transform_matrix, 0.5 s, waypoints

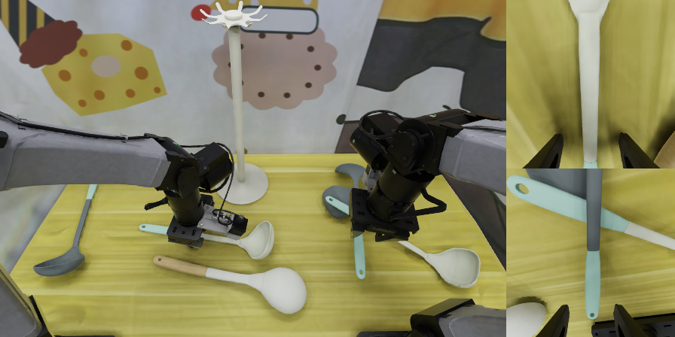R 183 -246 98, 1 1 -100, -22 -97 -1, 44. L 229 95 15, 4 0 -100, -98 19 -4, 55. Camera -55 -26 552, 67 -1 -75, -1 -100 0
right matrix: 0.975 -0.223 0.008 0.183 -0.223 -0.975 0.008 -0.246 0.006 -0.009 -1.000 0.098; gripper: 0.044
left matrix: -0.188 -0.982 0.037 0.229 -0.982 0.188 -0.001 0.095 -0.006 -0.037 -0.999 0.015; gripper: 0.055

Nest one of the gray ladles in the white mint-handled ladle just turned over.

right matrix: 0.974 -0.226 0.015 0.185 -0.226 -0.974 0.008 -0.247 0.012 -0.011 -1.000 0.049
left matrix: -0.175 -0.984 0.021 0.226 -0.984 0.176 0.017 0.099 -0.020 -0.018 -1.000 0.056; gripper: 0.060
